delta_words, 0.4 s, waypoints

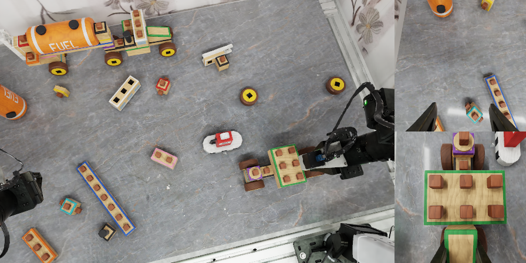R 280 665 108, -48 88 -7, -21 -4 98, 31. L -373 603 53, -16 87 47, 95 0 32, 65. Camera 759, 0 96 27, 100 0 0

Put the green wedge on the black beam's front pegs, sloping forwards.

R left 2 down 2 away 5 tipaway 1 close 31 L right 0 tipaway 0 open 1
